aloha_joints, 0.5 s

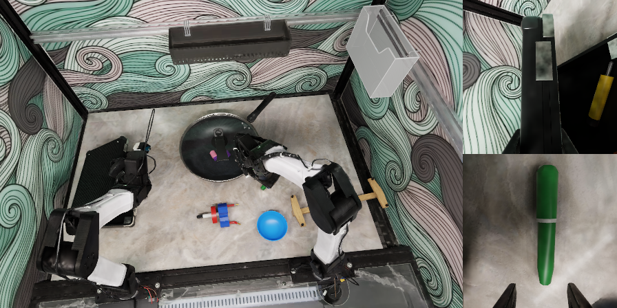R joints 31 105 71 -53 14 75, 313 -170 65, 18 -19 -96, -71 -70 0, 43. L joints -13 90 39 15 -50 43, 388 346 132, 68 62 -38, -6 -48 -88, 28. Camera -116 -31 968, 52 -2 -86, -9 -100 -3
[-0.227, 1.573, 0.683, 0.256, -0.867, 0.745, 0.31, 0.536, 1.831, 1.238, -0.920, 0.245, 1.310, 0.47]

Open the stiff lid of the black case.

[-0.038, 1.418, 0.909, -0.210, -0.497, 0.561, 0.00, 0.536, 1.831, 1.238, -0.920, 0.245, 1.310, 0.45]
